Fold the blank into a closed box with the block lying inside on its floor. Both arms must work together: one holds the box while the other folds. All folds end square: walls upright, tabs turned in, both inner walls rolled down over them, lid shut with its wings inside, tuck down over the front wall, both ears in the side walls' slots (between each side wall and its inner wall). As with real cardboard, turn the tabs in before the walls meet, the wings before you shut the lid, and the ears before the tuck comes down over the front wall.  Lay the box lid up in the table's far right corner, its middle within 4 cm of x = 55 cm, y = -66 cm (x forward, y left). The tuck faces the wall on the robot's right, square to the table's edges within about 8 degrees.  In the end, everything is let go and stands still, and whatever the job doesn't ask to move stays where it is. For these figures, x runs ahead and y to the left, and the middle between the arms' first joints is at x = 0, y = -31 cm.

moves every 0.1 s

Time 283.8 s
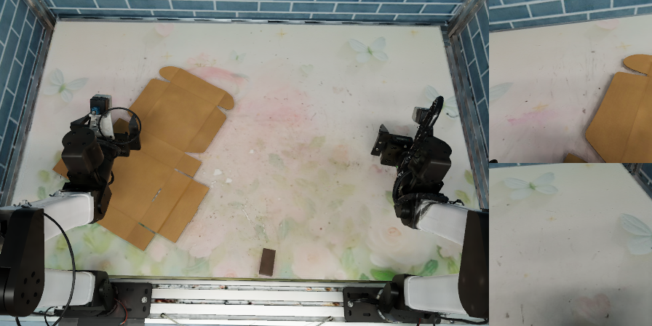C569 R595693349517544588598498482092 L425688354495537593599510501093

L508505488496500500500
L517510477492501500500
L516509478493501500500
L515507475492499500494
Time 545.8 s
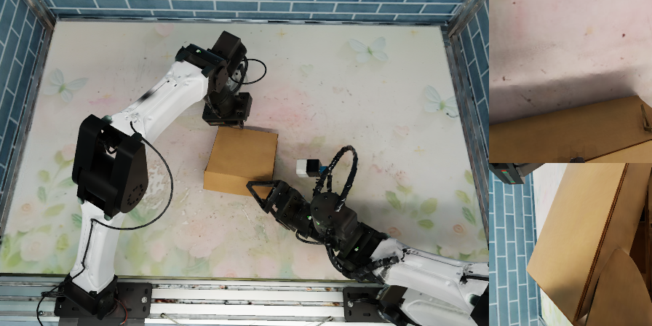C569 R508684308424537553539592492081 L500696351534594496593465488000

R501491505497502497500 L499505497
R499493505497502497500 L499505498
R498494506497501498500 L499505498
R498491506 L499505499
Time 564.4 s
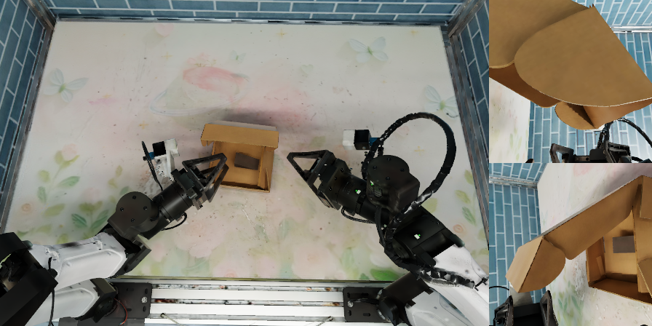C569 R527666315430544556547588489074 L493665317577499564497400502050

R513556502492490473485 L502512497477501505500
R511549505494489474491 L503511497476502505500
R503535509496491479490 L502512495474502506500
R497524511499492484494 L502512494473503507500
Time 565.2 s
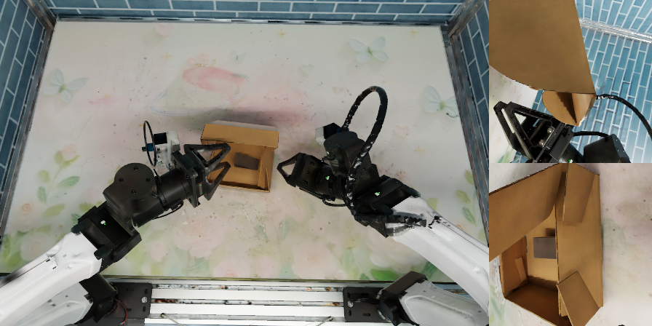C569 R524687321444572542575565488050 L494657317578522558502405532050

R474519516502499494493 L501504504489500504500
R475518515502500495495 L504504507492500502500
R482513511501501496500 L504504507494500501500
R490508506 L505507509495500501500
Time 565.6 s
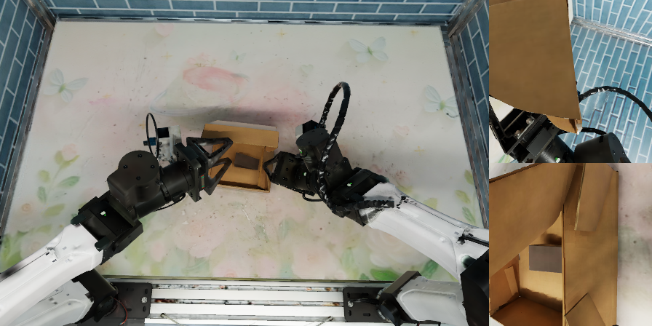C569 R517692323448575541579560491044 L495657319578526557505407536050

R496505502 L506505511496500501500
R498505500 L507503514497500500500
R498506499 L507501513
R499506499 L506499511
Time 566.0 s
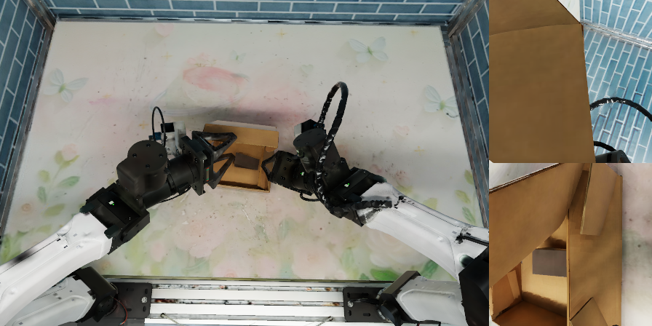C569 R516692324448574543579560491044 L497660323577530556507408540050

R500507498 L505497507
R500507498 L504497506
R500507498 L503498506
R500507497 L503501508
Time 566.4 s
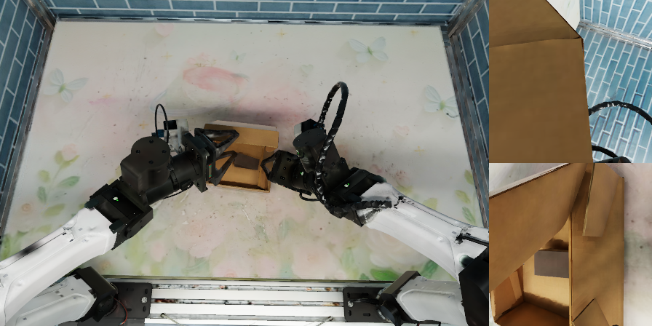C569 R516692324448574543579561491044 L498660325577530556506408540050

R501508497 L504502509
R501508497 L503500507
R502506497 L503496504
R501504498 L502494502
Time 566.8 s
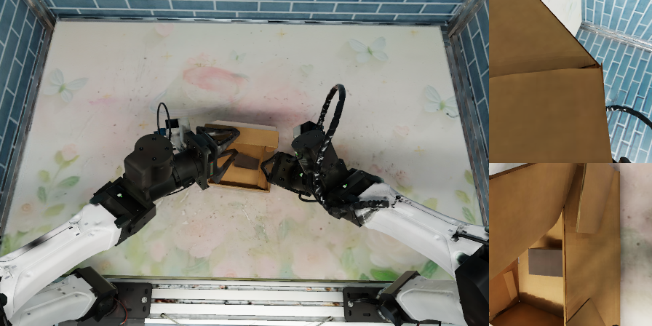C569 R516693324449575542579560490044 L498662326577530556506409540050

L502495502
L502495502
L502496502
L501497501
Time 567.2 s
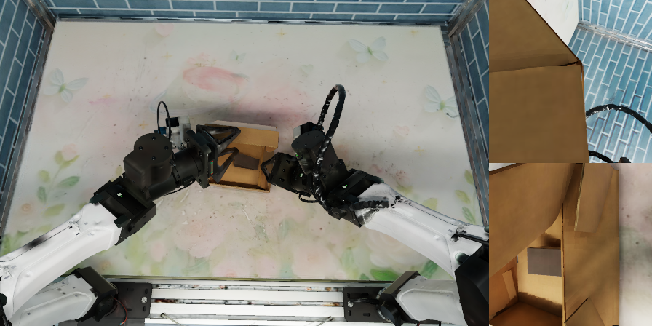C569 R516694324449575542579560489044 L499660327578529556506408539050

hold
hold
hold
L501501502498500500486
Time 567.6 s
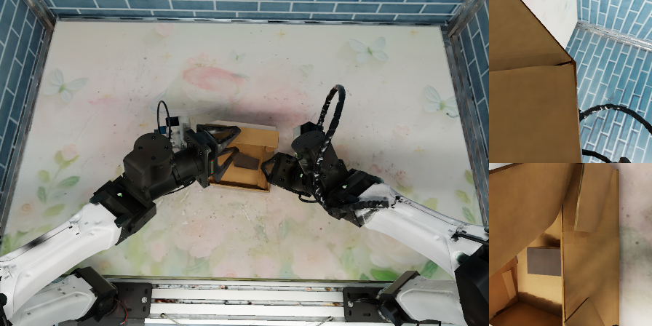C569 R516694324449575542579560489044 L499660327578528556505408539050

L502502504496500500486
R496497499500499504500 L502501504497500500480
R492494499499498507500 L500502502497500501487
R486490498499497512500 L499504500497500501481
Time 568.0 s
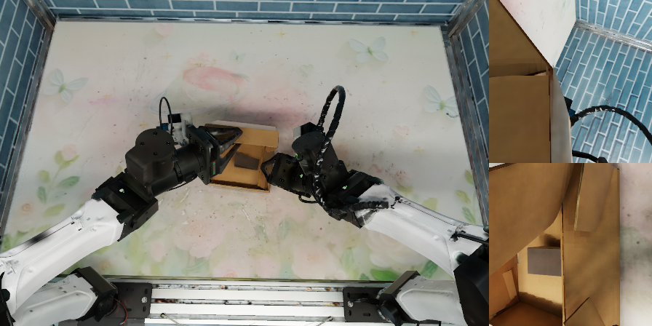C569 R516693324447574542578562490044 L500659328578528556504408540022

R481485498498496517500 L498504500497500501487
R481484498497495520493 L498505500498500501481
R481483498497495522493 L498505500498500501487
R485485499498495521495 L498503500
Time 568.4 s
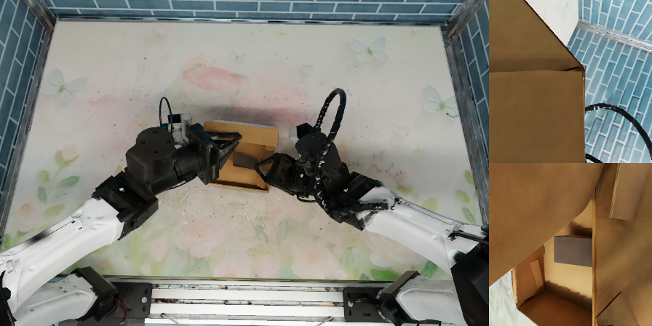C569 R511691322435565539568573490038 L500660328578529555505409541002

R489488500498495519500
R493491501499496514500
R496493501500497510500
R498497501501497506500
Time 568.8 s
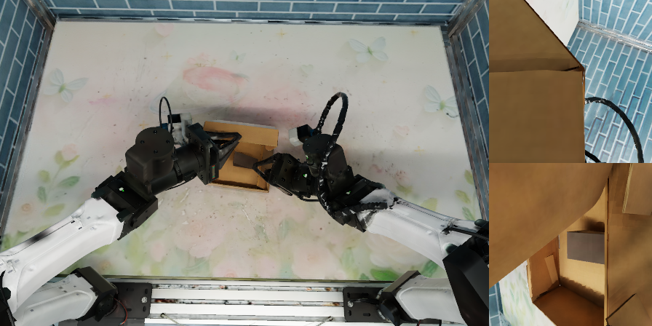C569 R510691322428558537560580490037 L499660328578529555505409541002

R499500501500498504500
R500502503500498503500
R500503503500498503500
R501504504
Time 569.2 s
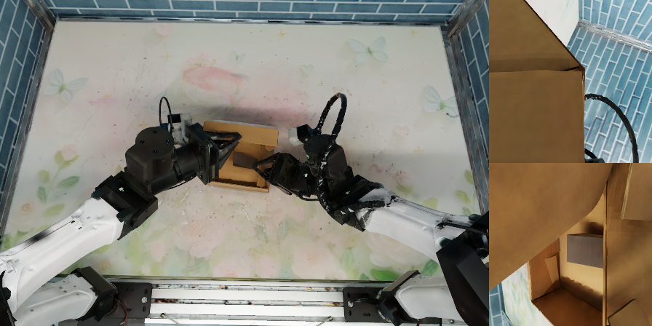C569 R509692323426557537558581491037 L499660328578529555505409541002

R501504504
R501504504
R502505503
R502503502
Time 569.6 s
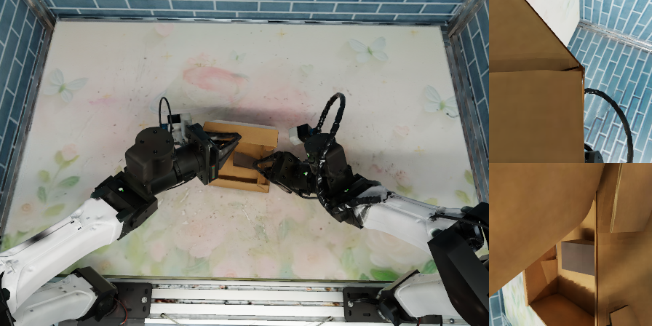C569 R510694325426556537557581490037 L499660328578529555505409542002

hold
hold
hold
hold
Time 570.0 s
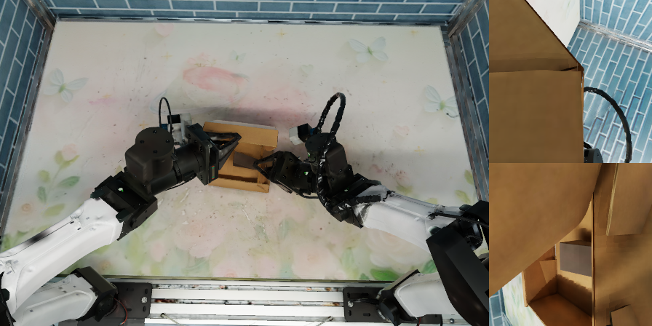C569 R510694325426556536557582491037 L499660328578530555505409542002

hold
hold
hold
hold
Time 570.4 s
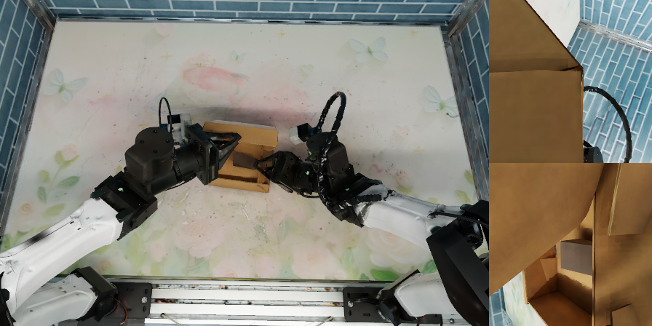C569 R510694325425556535557582492037 L499660328578530555505409542002

hold
R501497498
R502493496
R505496497501502496500
R507498497502503493500
R511503500503505487505
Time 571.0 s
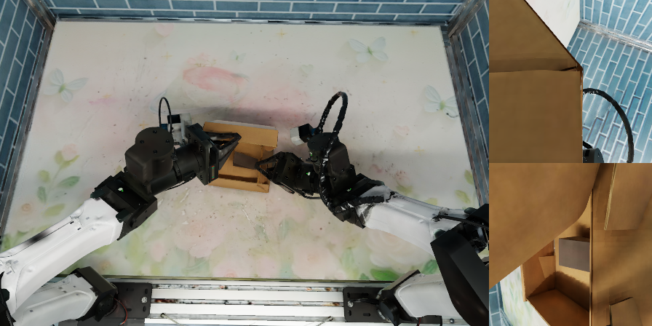C569 R511694324426557535558581492037 L499660328578530555505409542002

R514508502505507482505
R515510501505508477507
R518513500505510474505
R517513500503510475505
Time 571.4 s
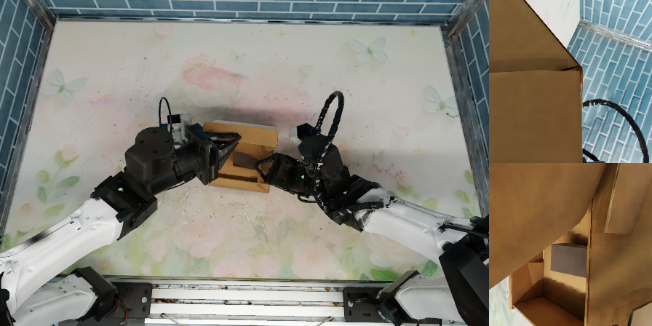C569 R511694324436564543569572495045 L499660328578530555505409542002

R517513500502510476500
R514515501500509479500
R511517502500508482500
R509519503499508485500
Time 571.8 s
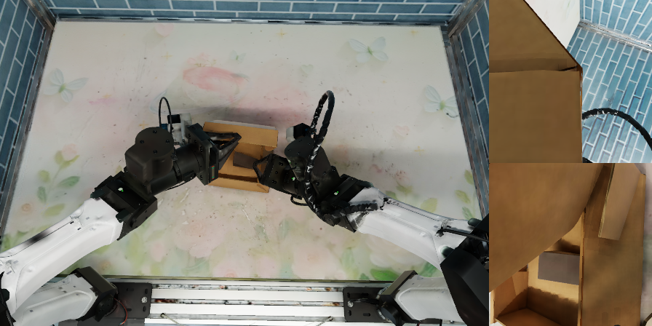C569 R512695325447570548578563494046 L499660328578530555505409542002

R508521503499507486500
R508519499498506488500
R509518496497505489500
R510520495496504491500
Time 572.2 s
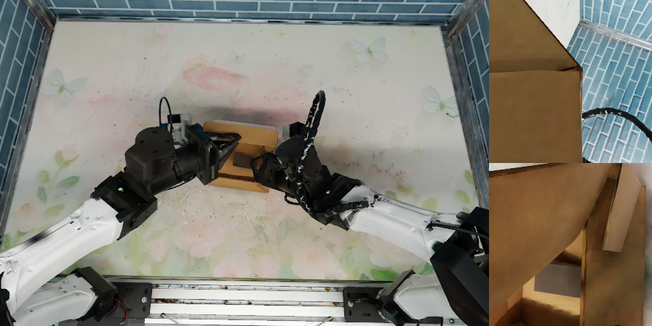C569 R511696327451571551580559494046 L499660328578530555506409541002

R509522494495504492500
R509525494495504492500
R510528493494504492500
R515528490494504491500
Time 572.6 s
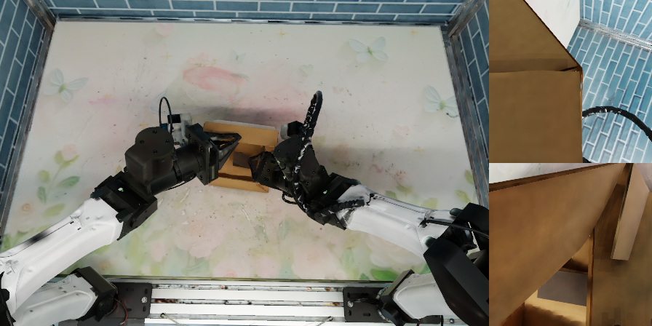C569 R509696328451569553580560496046 L499660328578530555506409541002

R520529488493503490500
R526529485492504487500
R531529483492504484500
R533528482491503482500
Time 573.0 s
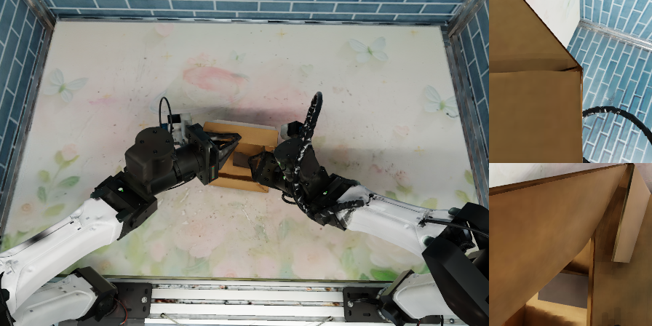C569 R510696328451569554580560496046 L499660328578530555506409541002

R535527482491503480500
R535526482491503481500
R534525482491503481500
R534524483491504482500
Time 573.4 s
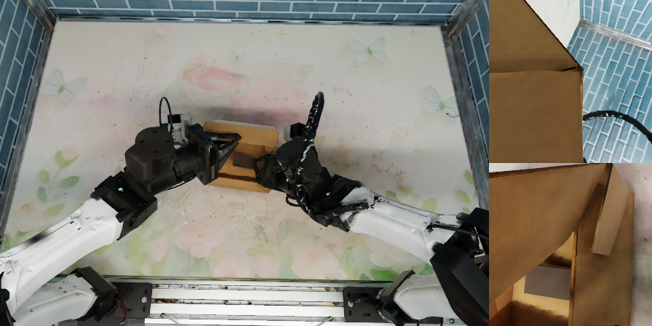C569 R512696327454571553583556496046 L499660328578530555506409541002

R532523484491504483500
R530520488492504483500
R527517491492504482500
R526517492492504484500
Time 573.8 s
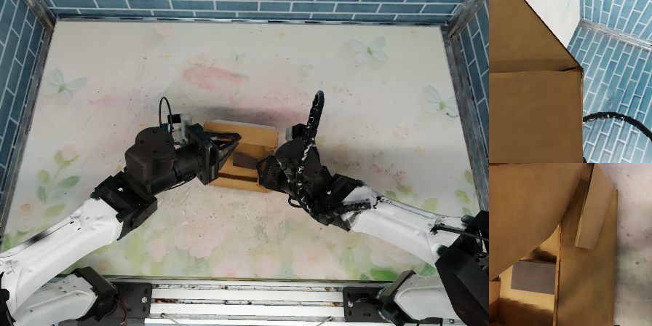C569 R515697326460576551587550495046 L499660328578530555505409541002

R524516492493504486500
R521515492494504488500
R518514492495503489500
R517514492495503490500
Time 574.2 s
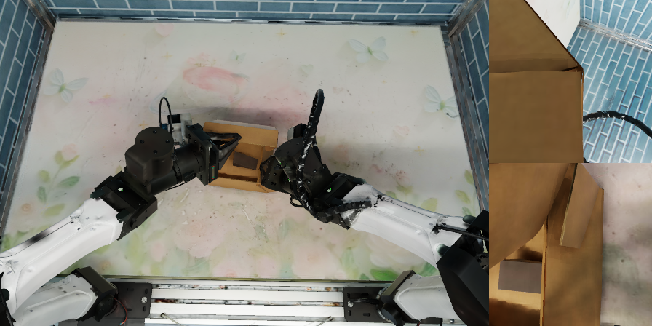C569 R517698326463578550588546493046 L499660328578530555505409542002

R516513493495503491500
R514513493495503492500
R511511493496502494500
R507508494496501496500
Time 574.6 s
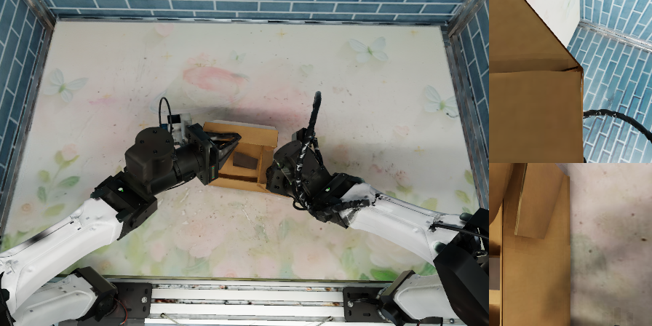C569 R521702323471584546592537489046 L499660328578530555505409542002

hold
R495493504503500503500
R494491506504500504500
R494491506504500504500
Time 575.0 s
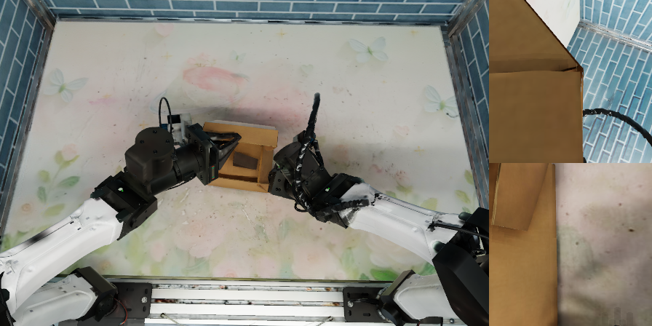C569 R522703322473585545593536488046 L499660328578530555505409542002

R494492506503500504500
R495493505503500503500
R496494503502500503500
R498495502
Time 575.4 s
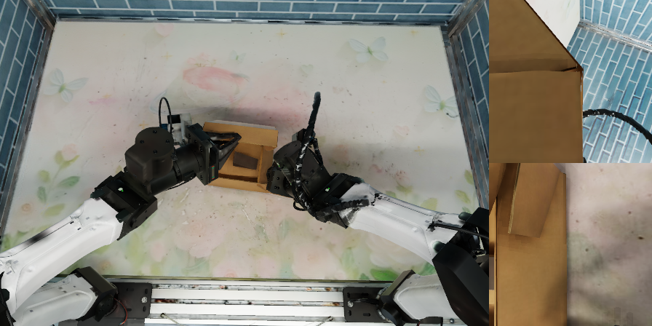C569 R521702323471583547592538489046 L499660328578530555505409542002

R499496501
R500498500
hold
hold
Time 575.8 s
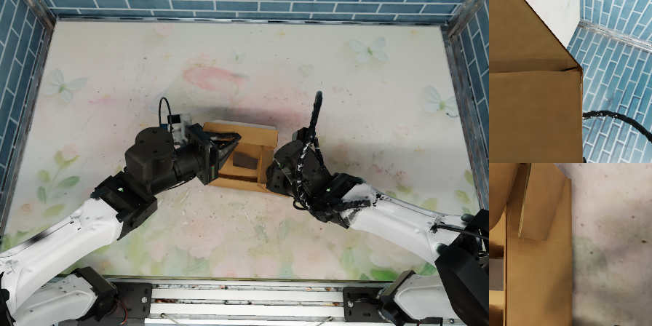C569 R521701324470583548591539490046 L499660328578530555505409542002

hold
R500501498
R500501498
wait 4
R502495498
R504489497
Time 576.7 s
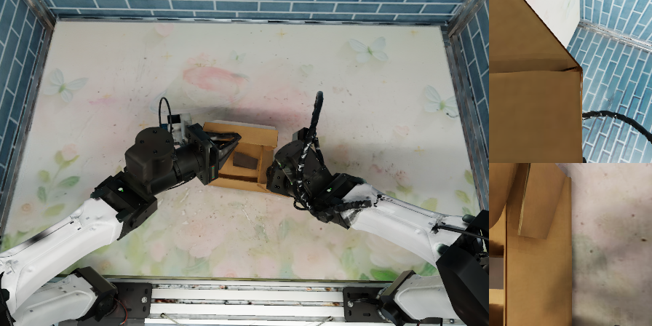C569 R521700324469582548591540490046 L499660328578530555505409542002

R506482497
R507480498
R502482499499500498492
R496482501499500498492
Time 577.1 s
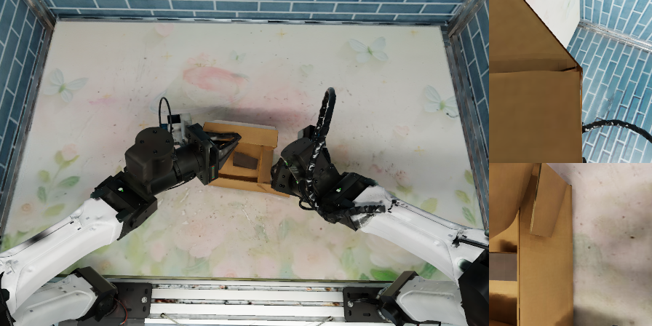C569 R523696323469582548591540489044 L499660328578530555505409542002

R491486501499500499475
R490489500500500499479
R491493498500500498489
R490495498500500498480
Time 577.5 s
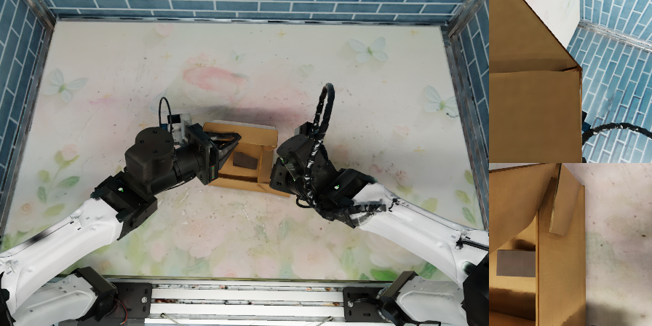C569 R520692322469583547591540489013 L499660328578530555505409542002

R491495500500501498480
R490496501501501498494
R490498501
R492500502500501497500
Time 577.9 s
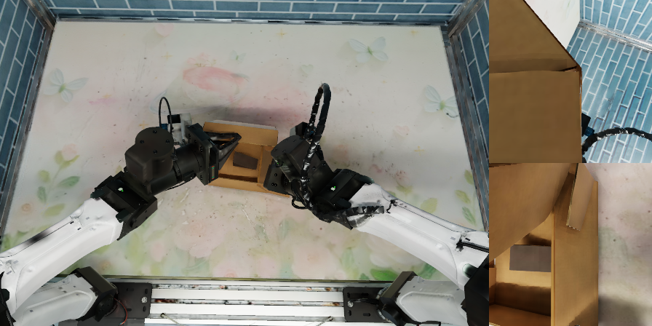C569 R518691322468582547590541490000 L499660328578530555505409542002

R495501503500502497500
R497501504500502497500
R498501503501501497500
R498501503501501497500
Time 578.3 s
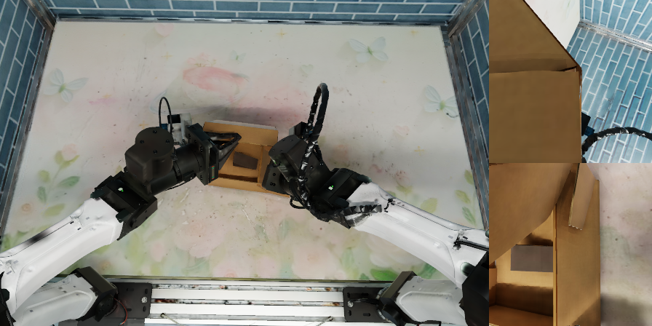C569 R517691322468582547591541489000 L499660328578530555505409542002

R498501503501501497500
R498501503
R500500502
hold
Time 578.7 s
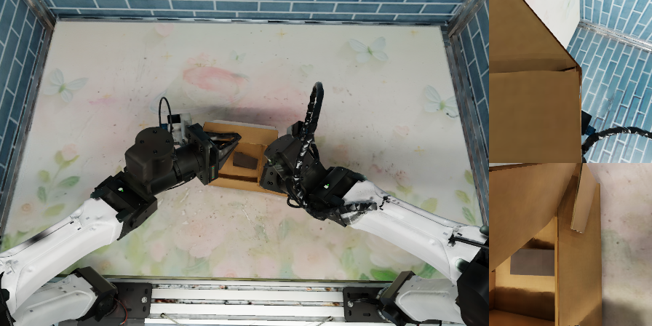C569 R517691322471583548591539489000 L499660328578530555505409542002

hold
hold
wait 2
R496503499498499504500
R492505499495498508500
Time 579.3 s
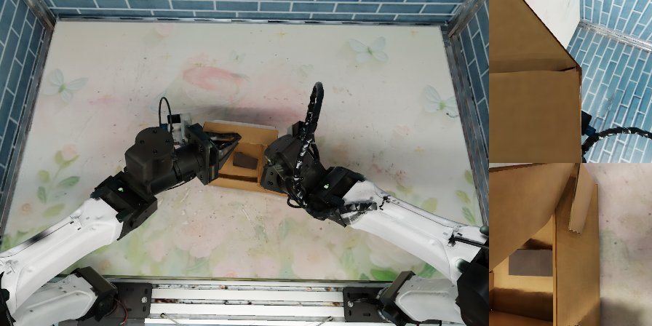C569 R516691322470583548591539488000 L499660328578530555505409542002

R492509499494497510500
R493512499493496512500
R496515500495497509500
R497518499496497506500
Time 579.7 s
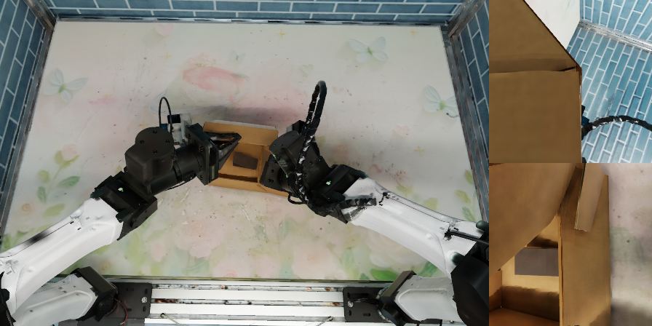C569 R515693323464582544588546488000 L499660328578530555505409542002

R496518496497497504500
R497517494498498503500
R499514490499499503500
R500513486499499503500
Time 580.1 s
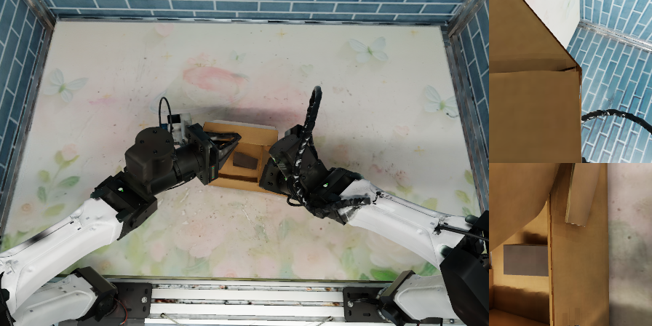C569 R515698322462582542588546488000 L499660328578530555505409542002

R500510482
R498505481
R497500481
R498499480
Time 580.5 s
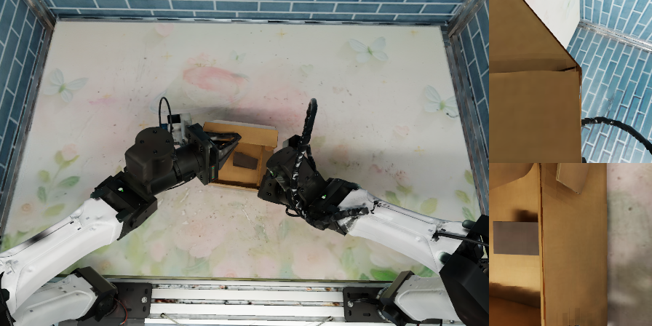C569 R513699317461582541588547488000 L499660328578530555505409542002

R498500482
R498502483
R499504484
R499505485
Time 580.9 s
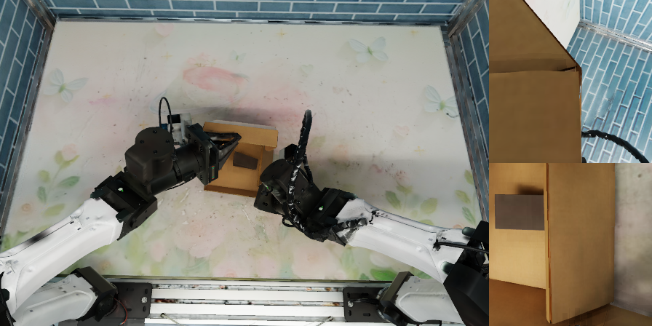C569 R511700312461583541588547489000 L499660328578530555505409542002

R499505487
R500505489
R500506489
R500507489
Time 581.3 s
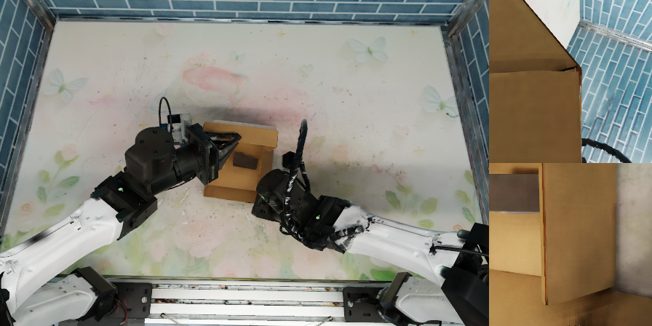C569 R510702309461582541588547488000 L499660328578530555505409542002

R501506491
R503505494
R507498496
R510492496
